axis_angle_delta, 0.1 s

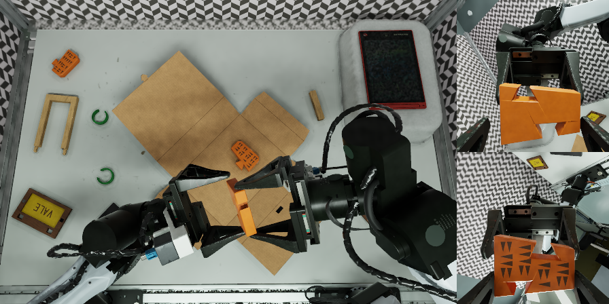R 193 -30 362, -11 93 -34, -83 -28 -49, 76. L 203 -2 339, 13 -93 34, -82 -29 -49, 91. Camera 155 7 851, 25 -1 -97, -1 -100 1

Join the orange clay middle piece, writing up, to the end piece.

right position: 0.1 -0.1 0.2; rotation: 0.96 0.13 0.26 0.9; gripper: 6.1
left position: -0.6 1.8 -0.5; rotation: 0.06 -0.28 -0.96 1.2; gripper: 9.2
